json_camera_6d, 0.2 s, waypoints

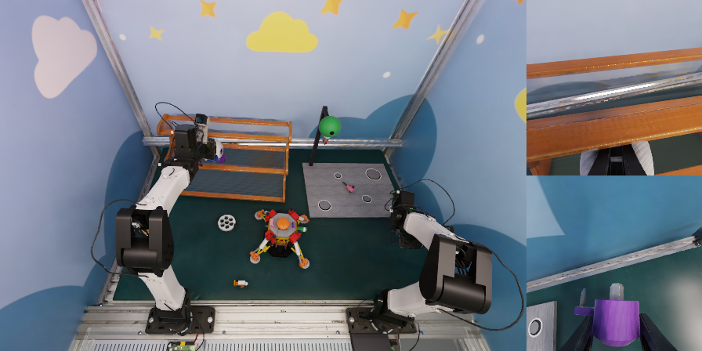R 545 223 855, 70 43 57, -19 88 -44, 40. L -195 -127 894, 18 -44 88, 98 17 -12, 12. Camera 882, 2 -64 -77
{"right": {"position": [0.545, 0.223, 0.855], "rotation": [0.685, -0.202, -0.700, -0.186, 0.880, -0.436], "gripper": 0.040}, "left": {"position": [-0.195, -0.127, 0.894], "rotation": [0.101, -0.880, -0.464, 0.978, 0.175, -0.117], "gripper": 0.012}}

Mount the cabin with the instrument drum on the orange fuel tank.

{"right": {"position": [0.545, 0.223, 0.854], "rotation": [0.683, -0.206, -0.701, -0.186, 0.879, -0.439], "gripper": 0.026}, "left": {"position": [-0.196, -0.122, 0.890], "rotation": [0.095, -0.883, -0.459, 0.978, 0.169, -0.124], "gripper": 0.000}}
